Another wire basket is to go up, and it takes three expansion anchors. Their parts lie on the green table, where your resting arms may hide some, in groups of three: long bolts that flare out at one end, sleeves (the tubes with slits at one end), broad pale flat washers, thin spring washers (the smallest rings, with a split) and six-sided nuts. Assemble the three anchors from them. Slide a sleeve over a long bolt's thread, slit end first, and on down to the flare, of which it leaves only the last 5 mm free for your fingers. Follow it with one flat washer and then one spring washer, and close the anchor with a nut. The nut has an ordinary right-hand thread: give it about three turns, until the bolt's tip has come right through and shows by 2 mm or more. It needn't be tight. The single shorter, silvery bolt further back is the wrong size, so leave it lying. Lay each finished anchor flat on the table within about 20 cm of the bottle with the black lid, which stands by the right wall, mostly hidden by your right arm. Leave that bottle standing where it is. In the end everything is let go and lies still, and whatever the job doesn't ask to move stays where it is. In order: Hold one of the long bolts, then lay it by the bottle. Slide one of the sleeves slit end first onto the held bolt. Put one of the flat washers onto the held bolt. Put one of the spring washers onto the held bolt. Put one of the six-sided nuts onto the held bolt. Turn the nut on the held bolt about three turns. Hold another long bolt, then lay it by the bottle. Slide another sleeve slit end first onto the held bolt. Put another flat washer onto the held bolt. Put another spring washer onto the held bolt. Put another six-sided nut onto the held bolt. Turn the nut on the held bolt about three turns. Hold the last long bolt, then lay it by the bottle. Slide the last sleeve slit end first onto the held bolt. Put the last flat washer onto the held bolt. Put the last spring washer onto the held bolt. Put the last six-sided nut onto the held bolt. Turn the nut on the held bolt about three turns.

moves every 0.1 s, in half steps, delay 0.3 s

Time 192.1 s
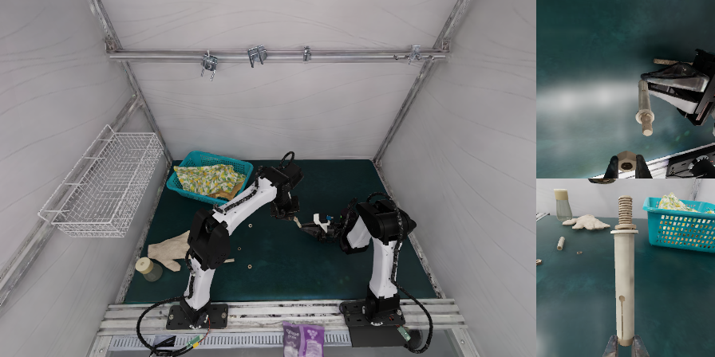C550 R533709358401509514513493599010 L521684354531595501595469504012

L517490511500494490490
L516494508500496490490
L516494508500496490490
L513492506500496490490
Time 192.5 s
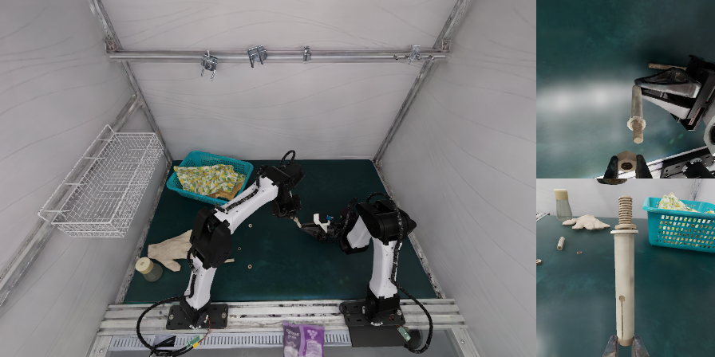C550 R533709358401509514513493599010 L523685355532595501595468505012

L509492505499496492490
L506492502498496493490
L506490502498498493490
L506490502498498493490
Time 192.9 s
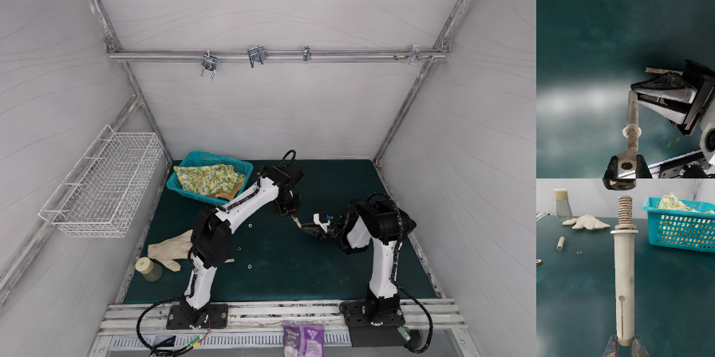C550 R533709358401509514513493599010 L524685356533594503594467506012

L506490502498498493490
L507490501498498493490
L507490501499498494490
L504492501
L503492503
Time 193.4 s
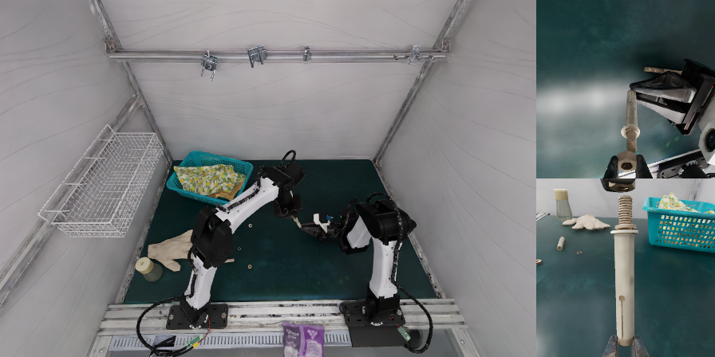C550 R533709358401509514513493599010 L524685356534594502594466506012

L500494503
L500494503
L500494503
L499494502
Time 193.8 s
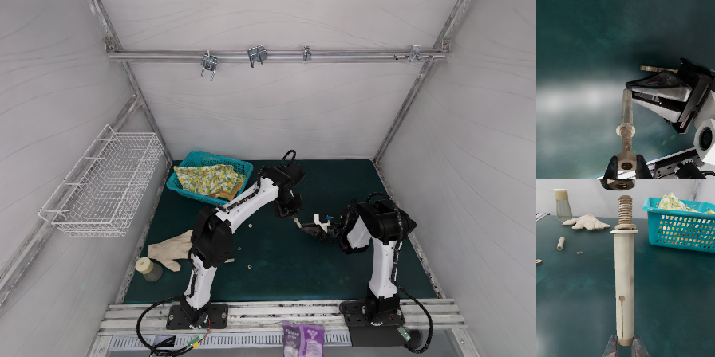C550 R533709358401509514513493599010 L525685356536593501593464507012

L499494502
L499494502
L499494502
L499494502
L499496502
L499496502
L499496502
L499496502
L499496502
L500496500
L500496500
L502500501
L502504501
L502506501
L500508500
L498508499
L497510497
L495510496
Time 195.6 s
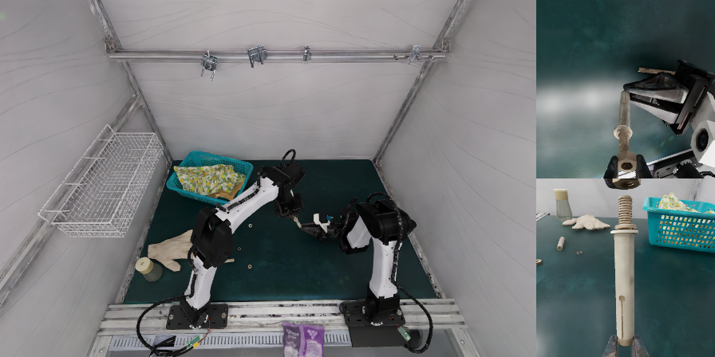C550 R533709358401509514513493599010 L525684357537593502593463507012

L495510496
L495510496
L495508496
L497504497
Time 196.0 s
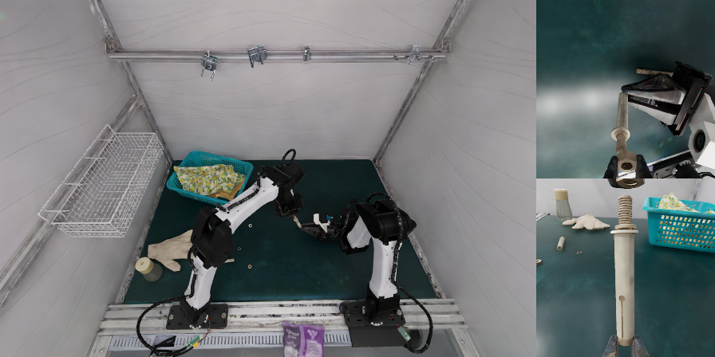C550 R533709358401509514513493599010 L526685357537593503593463507012

hold
hold
hold
L498502499
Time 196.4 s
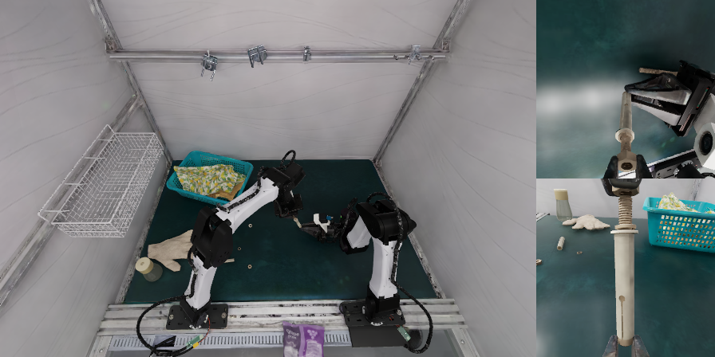C550 R533709358401509514513493599010 L525686357536593502593464507012

hold
L500504500496490499490
L502502501493480499490
L503504503488470498490
L503504500486466499490
L503506500486464499490
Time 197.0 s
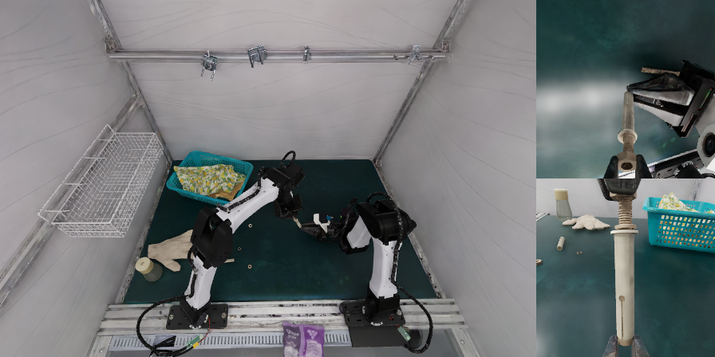C550 R533709358401509514513493599010 L525686356536593502593464510012

L503508500484462500490
L503506500487472500490
L501506498492482501490
L501506498494492501490
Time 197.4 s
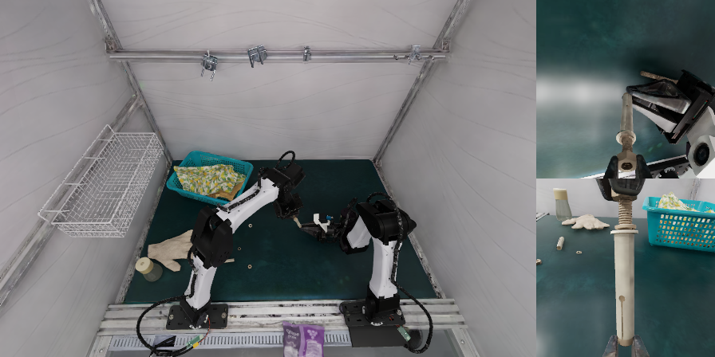C550 R533709358401509514514494599010 L525686357536593502589465530012

L501506498
L501506498
L501506498
L501506498
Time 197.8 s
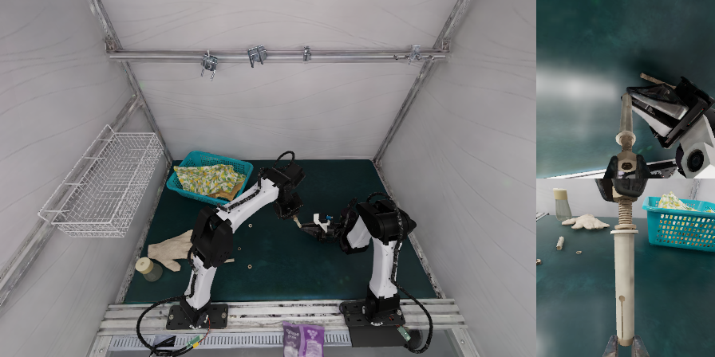C550 R533709358401509514514494599010 L525686357536593502587465535012

L501506498
L501504498
L501504498
L501504498
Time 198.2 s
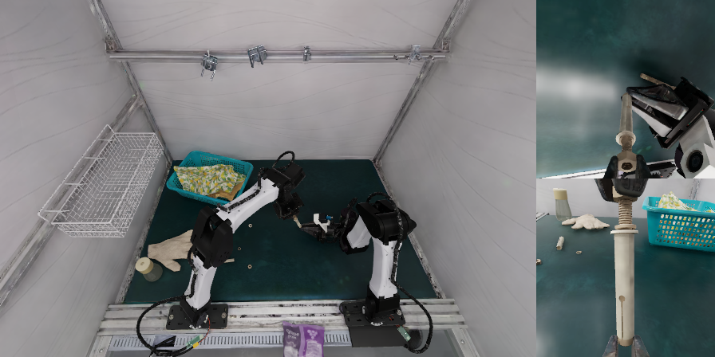C550 R533709358401509514514493599010 L525687357536593502587465536012

L501504498
L501504498
L501504498
L501504498
L501504498
L501504498
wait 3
L499502502519542502490
L499502502536584504490
L497502500549620504490
L497502500557640503490
L497502500561650504490
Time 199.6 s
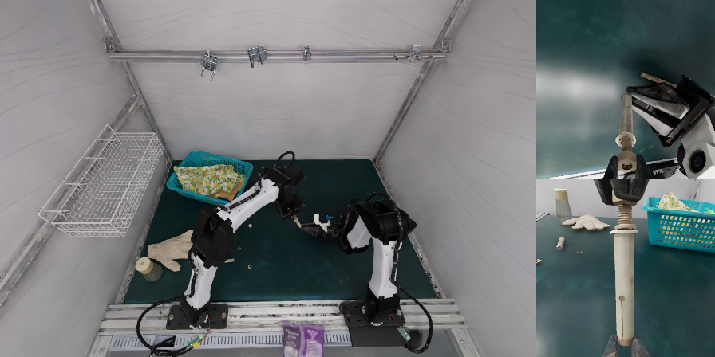C550 R533709358401509514514493599010 L526687357536593501591464522012

L497504500564654504490
L496504502564656504490
L496504502564658504490
L496504502564660504490
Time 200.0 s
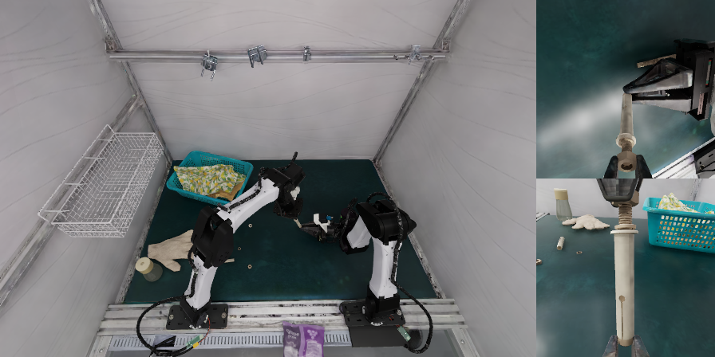C550 R533708358401509514513493599010 L525687356536593501582469453012

L499504502564660504490
L499504502563660503490
L499504502563660503490
L500504503563660503490
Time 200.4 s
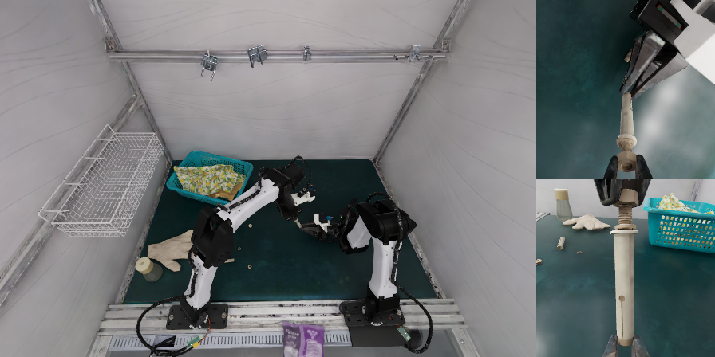C550 R533708358401509514513493599010 L525687356535594501526491404012

L500504503563658503490
L500502503563658503490
L500502503563658503490
L500504503546616501490
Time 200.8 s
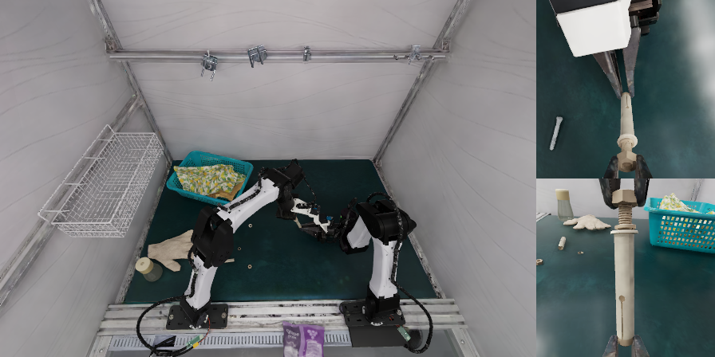C550 R533709358401509513513493599010 L524687357535594501453518414012

L499504502528574500490
L499502502516538500490
L499504502507520501490
L499504502503512500514
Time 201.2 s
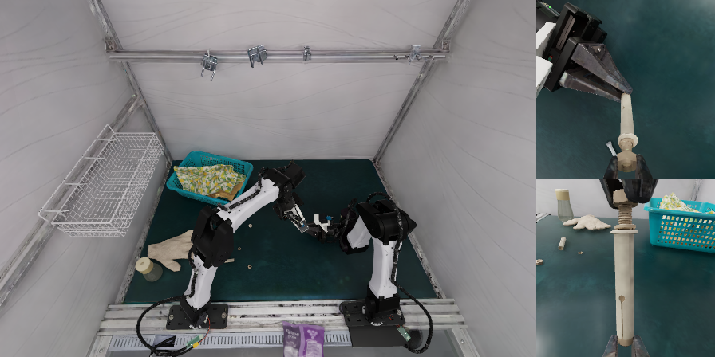C550 R533709358401509513513493599010 L525687357535594502413533462012

L499504502501506498512
L499502502501504498510
hold
hold
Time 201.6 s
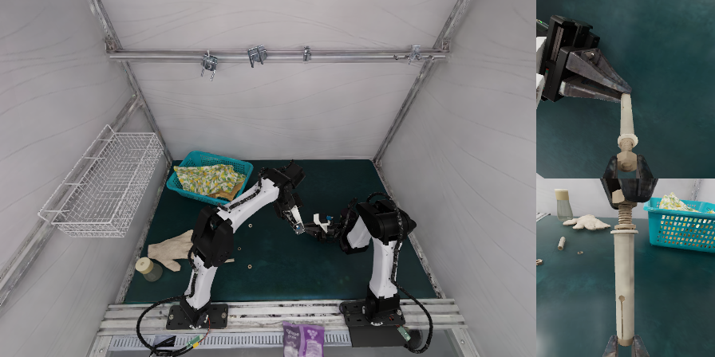C550 R533709358401509514513494599010 L525688358535594502410534471023

hold
hold
hold
L503494500
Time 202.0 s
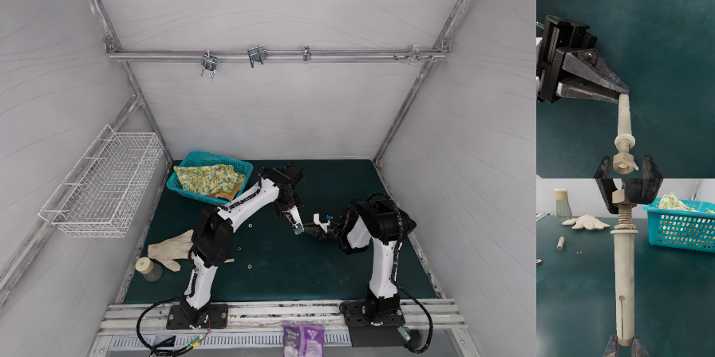C550 R533709358401509514514494599010 L524688358534594502410533471023

L503494500
L503494500
L503494500
L501496498
L500496500
L500496500
L500496500
L500496500
L500496500
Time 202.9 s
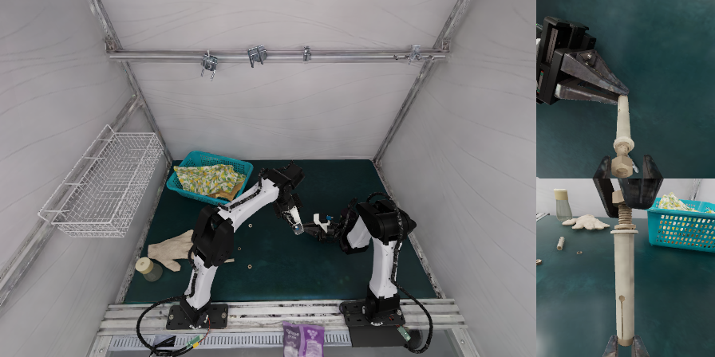C550 R533709358401509514514494599010 L524688358535594501411533470023

L500496500
L500496500
hold
L500496500
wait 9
L500496500483456499500
L498498499466412498500
L498498499450374498500
L498498499443356497500
L498500499439346496500
L500500497436342496500
L501498498436340496500
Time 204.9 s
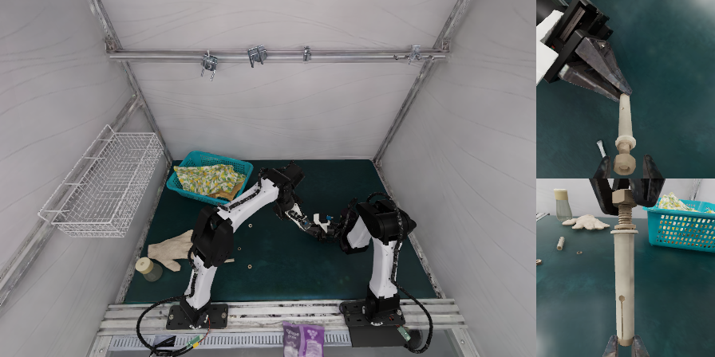C550 R533709358401509514514494599010 L524688357535594501434525429023

L501498498436338496500
L501498498436338496500
L503498500436338496500
L503498500436338496500
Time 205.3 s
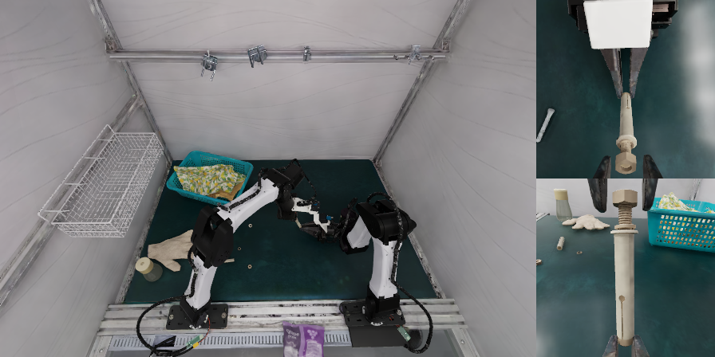C550 R533709358401509514514494599010 L524688357535594500503499400023

L504496501437338497500
L504496501437338497500
L505496504437338497500
L506494505439338496500
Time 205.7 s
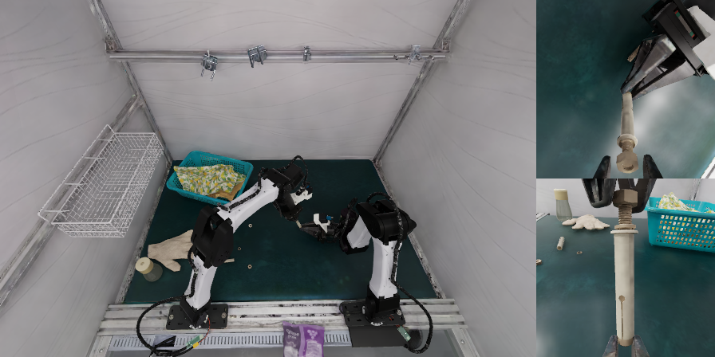C550 R533709358401509514514494599010 L525688356536593500571473435023

L506494505440338497500
L506494505440338497500
L506494508440338497500
L505494509440338497500
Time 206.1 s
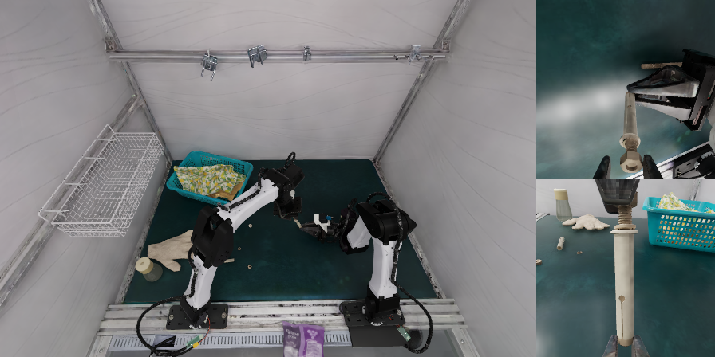C550 R533709358401509514514494599010 L525688356536593500591465522023

L505494509439338499500
L504494508457382498477
L504496508473426501477
L502502504486460501487
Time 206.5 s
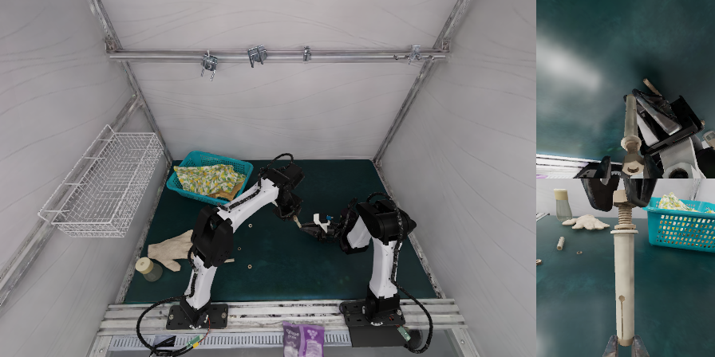C550 R533709358401509514514494599010 L525687357536593501555478581023

L502502504493478502487
L503504503497488503487
L502504501517536504490
L500504503537584505490
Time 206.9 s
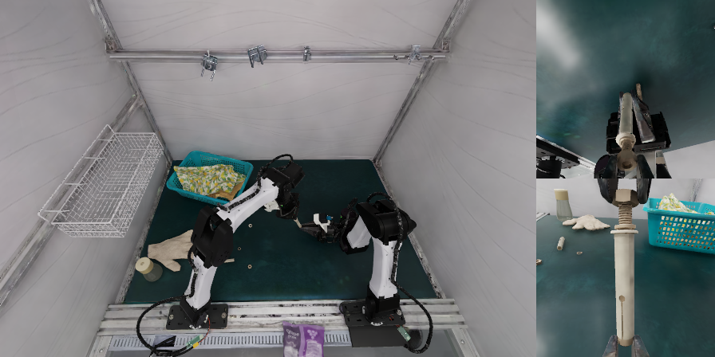C550 R533708358401509514513493599010 L526686357537593502528487595014

L499504504552624506490
L497506503562644507490
L497506503565654507490
L497506503567660506490
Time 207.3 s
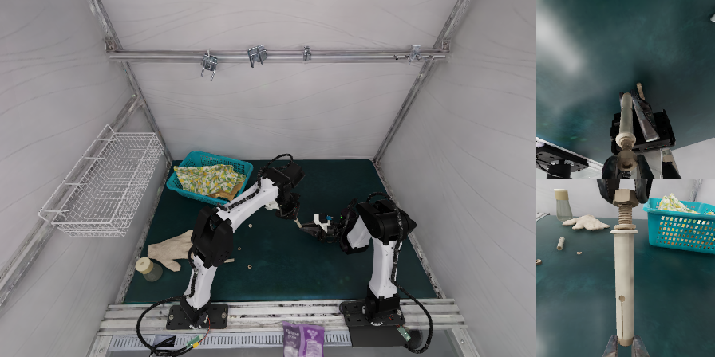C550 R533708358401509514513493599010 L526686357537593501550479584014

R500504497 L497506503569664508490
R500504497 L497508503570666506490
R500504497 L496508505570668506490
R501504498 L496508505570668506490
